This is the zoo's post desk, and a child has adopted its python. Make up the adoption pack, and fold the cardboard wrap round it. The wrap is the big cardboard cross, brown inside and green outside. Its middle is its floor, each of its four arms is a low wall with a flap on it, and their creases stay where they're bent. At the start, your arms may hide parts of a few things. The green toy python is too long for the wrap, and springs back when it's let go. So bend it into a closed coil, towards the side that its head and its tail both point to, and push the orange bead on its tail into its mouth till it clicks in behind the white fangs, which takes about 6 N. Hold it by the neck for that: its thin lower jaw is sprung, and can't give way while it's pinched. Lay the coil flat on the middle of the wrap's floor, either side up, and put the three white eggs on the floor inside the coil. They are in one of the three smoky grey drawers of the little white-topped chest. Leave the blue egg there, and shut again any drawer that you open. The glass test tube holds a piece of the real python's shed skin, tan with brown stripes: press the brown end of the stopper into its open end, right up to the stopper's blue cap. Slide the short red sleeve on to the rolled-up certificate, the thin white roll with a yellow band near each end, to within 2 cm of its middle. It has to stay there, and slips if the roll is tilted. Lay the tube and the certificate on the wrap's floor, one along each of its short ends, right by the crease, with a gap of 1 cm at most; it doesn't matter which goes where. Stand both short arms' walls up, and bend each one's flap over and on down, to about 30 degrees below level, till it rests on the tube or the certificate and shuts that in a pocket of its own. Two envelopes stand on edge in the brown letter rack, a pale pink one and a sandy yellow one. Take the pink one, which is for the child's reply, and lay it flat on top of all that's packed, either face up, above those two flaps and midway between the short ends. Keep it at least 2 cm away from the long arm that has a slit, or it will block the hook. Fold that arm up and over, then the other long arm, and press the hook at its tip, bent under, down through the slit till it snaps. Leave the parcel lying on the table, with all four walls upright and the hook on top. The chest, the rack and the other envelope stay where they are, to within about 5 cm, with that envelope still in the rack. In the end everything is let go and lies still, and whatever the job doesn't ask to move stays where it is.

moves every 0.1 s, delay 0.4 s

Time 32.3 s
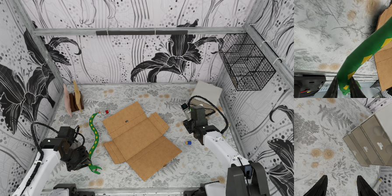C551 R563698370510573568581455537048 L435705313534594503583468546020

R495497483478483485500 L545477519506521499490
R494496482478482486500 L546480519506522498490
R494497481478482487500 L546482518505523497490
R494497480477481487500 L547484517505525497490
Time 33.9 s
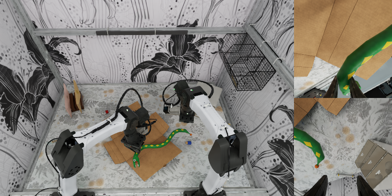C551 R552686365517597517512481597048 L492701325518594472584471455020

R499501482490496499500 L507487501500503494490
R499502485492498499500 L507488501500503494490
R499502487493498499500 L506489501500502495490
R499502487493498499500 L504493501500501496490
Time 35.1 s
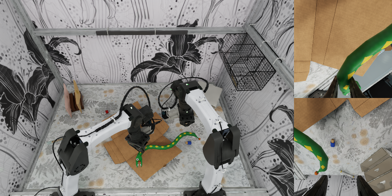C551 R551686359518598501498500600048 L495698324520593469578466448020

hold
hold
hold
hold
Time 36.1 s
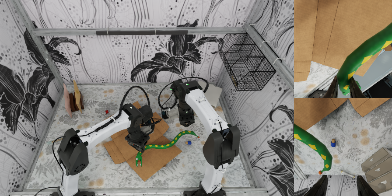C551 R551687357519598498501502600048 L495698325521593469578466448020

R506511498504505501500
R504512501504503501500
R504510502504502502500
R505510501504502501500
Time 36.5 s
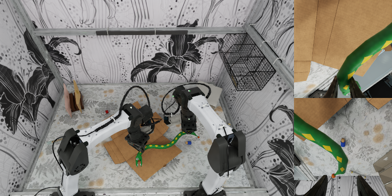C551 R554691349519598496510502599048 L495698325521593469578466448020

R504506501504502501500
R504504502504501501500
R504503501504501501500
R504505500503501501500
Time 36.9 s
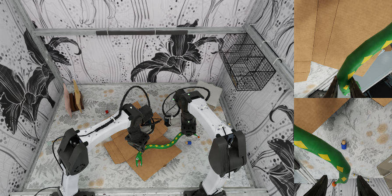C551 R555696349519598495512503599048 L495698325521593470578466448020

R505506499503501501500
R505504500503501501500
R504501500503501501500
R503498500503500501500
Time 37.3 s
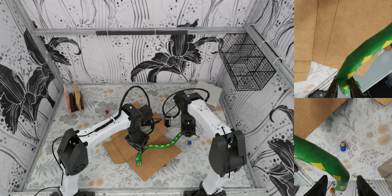C551 R555698350519598496512502599048 L495698325521593470578466448020

R503498499503500501500
R504498498
R504498498
R503497499
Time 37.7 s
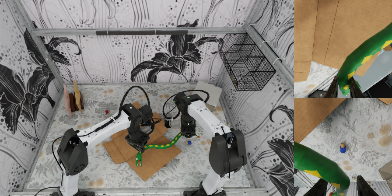C551 R555700350519598496513502599048 L495698325521593470578466448020

R502498500
hold
hold
hold
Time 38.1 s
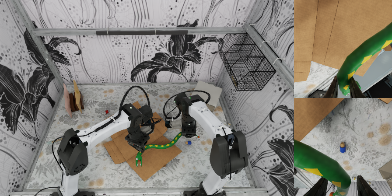C551 R556699349518598498514500599048 L495698325521593470578466448020

hold
hold
R500500500500500500460
R500500500500500500460
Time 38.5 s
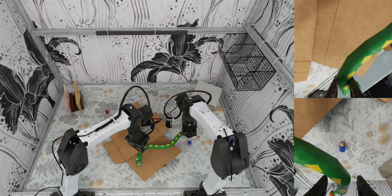C551 R556699349518598498513499599048 L495698325521593470578466448020

R500500500500500500474
R500500500500500500482
R500500500500500500482
R500500500500500500482
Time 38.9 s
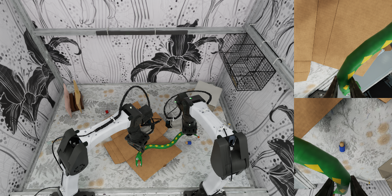C551 R556699350518598498513499599019 L495698325521593470578466448020

R495500500500507500490 L494500501500494501490
R491500500500514500490 L489501502499488501490
R486499501500520500490 L483501503499483501490
R482499502500524500490 L481500505498479501490
R479500503499527500490 L481501505498478501490
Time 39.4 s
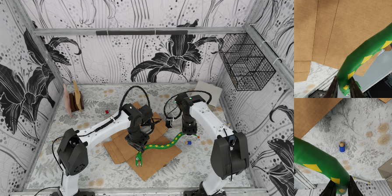C551 R556699350518598498514499599019 L495698325521593470579466449020

R479501502499529499490 L482502505497477501490
R479501502499531499490 L483503505497476500490
R478500501499531499490 L484503505496475500490
R482500500499528499490 L487502504496478500490
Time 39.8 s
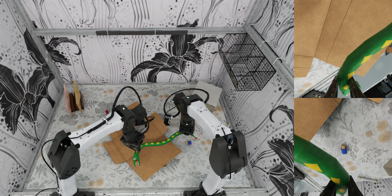C551 R552699349517599496532499595019 L489697326526593475586466463020

R485500500499524499490 L490502504496481501490
R487501501499522499490 L492502503496484501490
R487501503499520498490 L492503502496485501490
R486501503500519498490 L491503502496485501490
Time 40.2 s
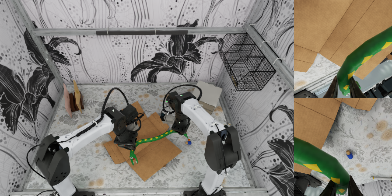C551 R545699349514599491555499583019 L483697328532593482592465483020

R486501502500518498490 L490503502496485501490
R487501502500518499490 L490503502497485501490
R486501504500518499490 L491503502497485501490
R486502505500518499490 L491503502497485501490
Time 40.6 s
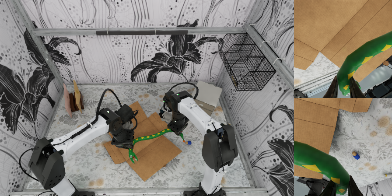C551 R541698349512599488570500572019 L481697329535593485593464496020

R485502505500518499490 L490503504497484501490
R485502505500518499490 L490503504497484501490
R485502504500518499490 L490503504497484501490
R485502504500519499490 L491503504497485501490
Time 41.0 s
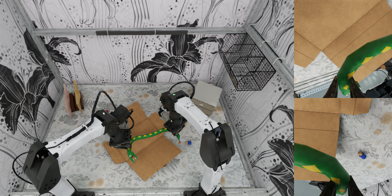C551 R537698348511598486579500561019 L479697329537592489593463508020

R484502504500519499490 L491503505497485501490
R484502505500519499490 L491503505497484501490
R484502505500519499490 L491503505497484501490
R484502505500519499490 L491504504497484501490
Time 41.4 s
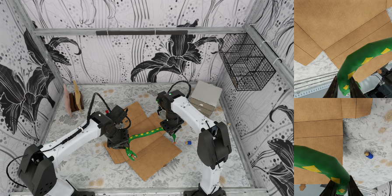C551 R533698348509598485587500549019 L477697330539592494591463520020

R484502504500519499490 L491504505497484501490
R483502505500519499490 L491504505497483501490
R483502505500519499490 L491504505497483501490
R483502505500519499490 L491504506497483501490
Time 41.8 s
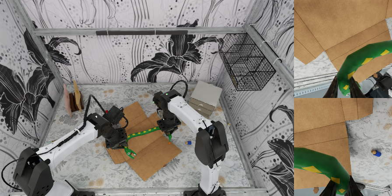C551 R528698347506598484593500536019 L475697331540592498587463531020

R483502504500519499490 L491504506497484501490
R483502504500519500490 L491503507497484501490
R482502504500519500490 L491503506497484502490
R482502505500519500490 L491504506497483502490
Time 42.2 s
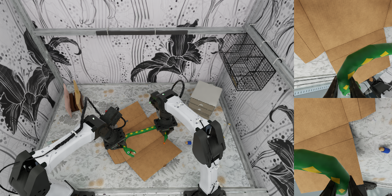C551 R523698347504598483598500521019 L473697332540592503582463542020

R481502506500519500490 L491504506497483501490
R481503506500518500490 L491504506497483501490
R481503505500518500490 L491504507498483501490
R476503505500523500490 L490504508498480501490
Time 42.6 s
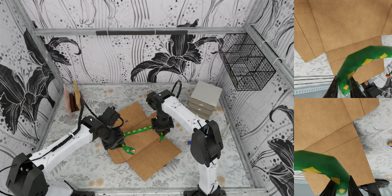C551 R519698346501598482600500506019 L472697333540592507577463552020

R470502506501527500490 L489503510498477501490
R466502506501530501490 L488503512498474502490
R465503506501532501490 L487503512498472501490
R465503506500532501490 L487504512498472501490
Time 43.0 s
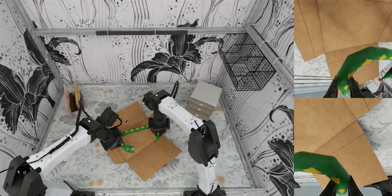C551 R514698346499598482600499491019 L470697334539591511569463562020

R465503507500532501490 L488504511498473501490
R465503508501530501490 L489503512498474501490
R467503507501529501490 L490503512498474501490
R476503508501522501490 L492504509499480501490
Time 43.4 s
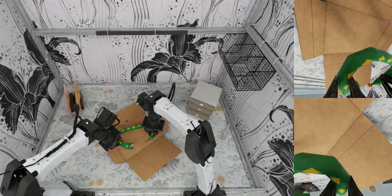C551 R506697345495598483594499466019 L468696336536592519555463575020

R484503508501515501490 L494504506499486501490
R490503509501509501490 L496504504499491500490
R492503509501506501490 L498504504499494501490
R492503509501505501490 L498504503499495501490
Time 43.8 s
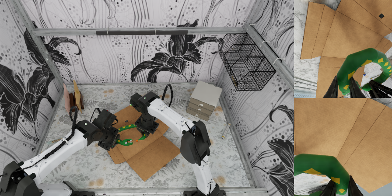C551 R497697345491598485583499445019 L465696338531592525539464585020

R493503508501504501490 L498504503499495501490
R494503507501503501490 L499504503499496501490
R497502505 L500504502
R499502503 L501504501
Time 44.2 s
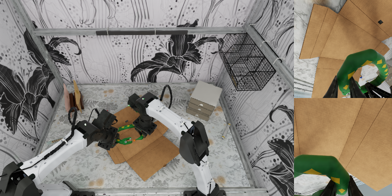C551 R496697345490598485580499440019 L465696338530592526535464587020

R500501502 L501504501
L501503500
L501503499
L500502498
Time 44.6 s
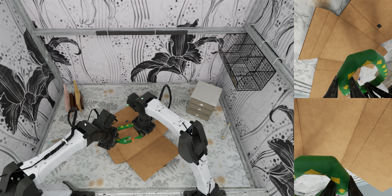C551 R495698346488598486578500438019 L464696339528592527532464588020

L500502498
L500502498
L499502498
L499502498
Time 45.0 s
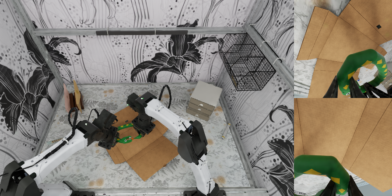C551 R494698347488598486578501438019 L464697340528592527531464588019

L499502498
L499502498
L499502498
L502502499
R501500498 L505503499
R498500498 L507503500
R496500498 L507502501
R493499499 L506501501
R490498499 L505500501
R489497500 L506498502
R488496499 L507497502
R486495498 L509496502
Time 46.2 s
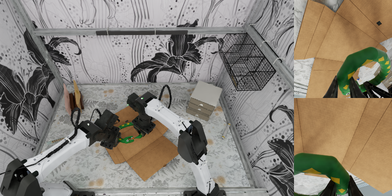C551 R495699347489598486578500438019 L467698340530592527532464587019

R484495497 L511495502
R484495497502500503490 L510495502
R484496496502499503490 L508495501
R484496496502499503490 L508495501
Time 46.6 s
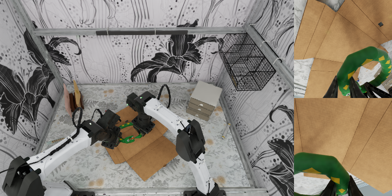C551 R495699348491598485578497437019 L468699340528592526531465589019

R484496496502499504490 L508495501
R484496496502499504490 L508495501
R484496496502499504490 L508495501
R485496496502499504490 L507495501
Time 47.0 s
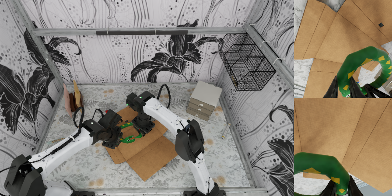C551 R495699348492599485578496437019 L468699341526593527531466589019

R487496498501499504490 L507495502501502498490
R492497502501500504490 L504496502
R493497503500500504490 L505496503501501497490
R493498503500500504490 L505497503501501497490
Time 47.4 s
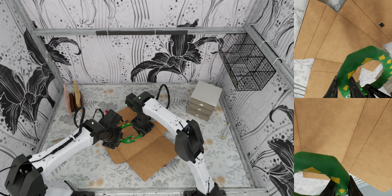C551 R493699346493599486578496438019 L469699340525593526532466589019

R494498502500500504490 L505497503501501497490
R494498502500500504490 L506497502501501497490
R494498502500500504490 L506497502501501497490
R494498502500500504490 L506497502501501497490
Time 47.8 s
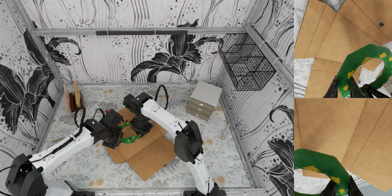C551 R493699346493599486578496438019 L468698340525593526532467589019

R494498502500500504490 L505497502501501497490
R494498501500500504490 L505497502500501497490
R494498501500500504490 L505497501500501497490
R495498501501500503490 L505497501
R495499500 L505498500
R495499500 L505498500
R496499500 L505498500
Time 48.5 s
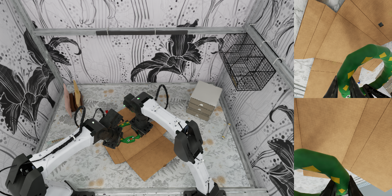C551 R493699347492599486578497437019 L468698341525593526532467589019

R496499500 L505498500
R496499499 L506498499
R496499499 L506498499
R496499499 L506498499
R496499499 L506498499
R496499499 L506498499
R496499499 L506498499
R501499498 L506498499500501497521
R507499497 L506498499500501497521
R508499497 L505498499500501498517
R518500494499500495490 L497500500
R517499495500499494490 L496500500
R526501494500500489490 L487506497499498507500
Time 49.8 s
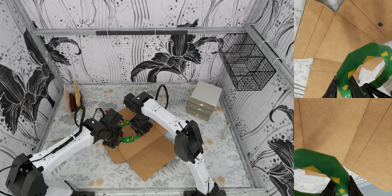C551 R489699348486598487578503437019 L470698341528592526532466588038

R527501493500500488490 L478500499499498507500
R527501493500501488490 L470494500499498507500
R528501493500500488490 L463488501499498506500
R527502494499501488490 L458483502500498506500
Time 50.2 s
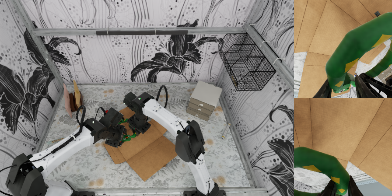C551 R487698348480597487578508438019 L473696342533591526532463587039

R530510499499496487490 L447480500500499506500
R532518504499492488490 L439479498500500506500
R535527509499485489490 L429485496497497509500
R536532516499481490490 L426492493494496512500
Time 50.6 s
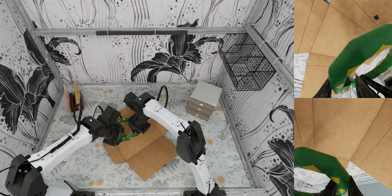C551 R487697348478597488578510438019 L468694343533591525531464588039

R535535521500478492490 L428503493489492516500
R532539522499476492490 L430511493485490518500
R528541516497478492490 L431517494483487520500
R524539512496481491490 L428520494482485522500
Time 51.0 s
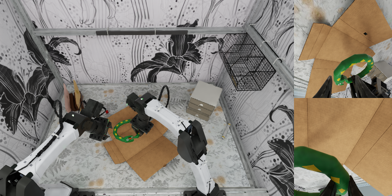C551 R493700349484598487584507446019 L451687346530591528526464589039

R519530505496486492490 L426520493482483523500
R514522500496491493490 L426519493483482524500
R512518497496495493490 L425521493484482525500
R512517496495498493490 L425522492484482526500
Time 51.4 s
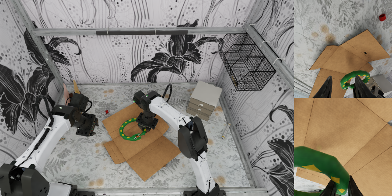C551 R500707357487598487593508464019 L434689350517596521518476595039

R513518496495499492490 L425524491485481526500
R513517495495499492490 L424524492486480526500
R512516495495500493490 L424526493488480527500
R510512495495500494490 L424527495489479528500
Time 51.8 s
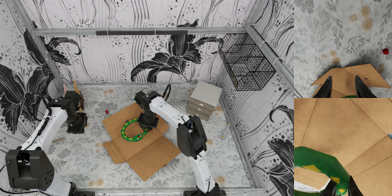C551 R500708358488599488595508470019 L416696353499599511504489599039

R507505497497500496490 L425527496490480529500
R504500498 L425527496491480529500
R500497500 L433520495493483527500
R499496500 L441512494494485524500
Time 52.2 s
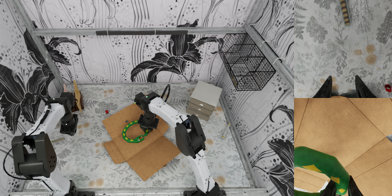C551 R502712357493599484596502471019 L397705355480598499486498599039

R498496501 L458502491495490519500
R498496501 L470496489495493514500
R498497501 L479494485494496511500
R498497502 L482494483493496509500
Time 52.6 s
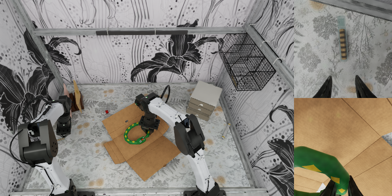C551 R504713356495598482596499471019 L382716358464593490471499596039

R498497502 L483495482492497508500
R498497502 L484495481492497508500
R499498501 L486496482492497507500
L490497485493498505500
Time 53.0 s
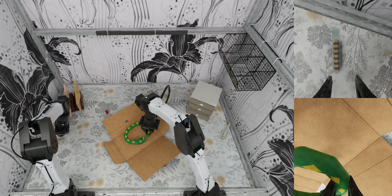C551 R504713356495598482596499471019 L378716359459591491468495595039

L494498489495499504500
L497499494497500502500
L499500497
hold
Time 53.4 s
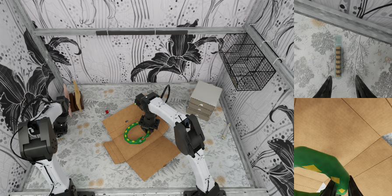C551 R503713357495598483596500471019 L375715356455588486466497594039

hold
hold
hold
hold
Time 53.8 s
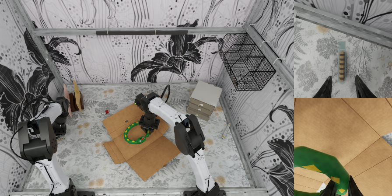C551 R503713357495598483596500471019 L374714355453587484465499594039

hold
hold
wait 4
R499511500
R499521500
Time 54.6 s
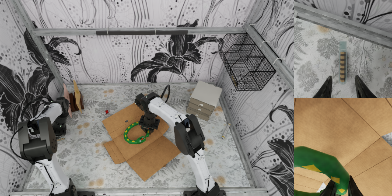C551 R503713357495598483596500471019 L374715355453586483465499594039

R500525500
R499524501
R498521503
R498521503
R499520502
R499516501
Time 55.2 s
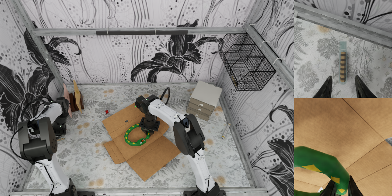C551 R504718356495598483596500471019 L374715355453586483465499594039

R500517500
R501518500
R501520499
R501520498
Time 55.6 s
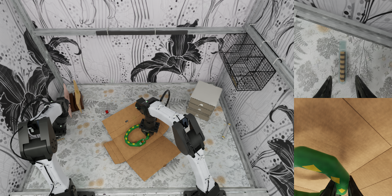C551 R503721357494599485596502471019 L374715355453587483465499594039

R501519498
R502518498497501498490
R502516498497501498490
R502516497497501498490
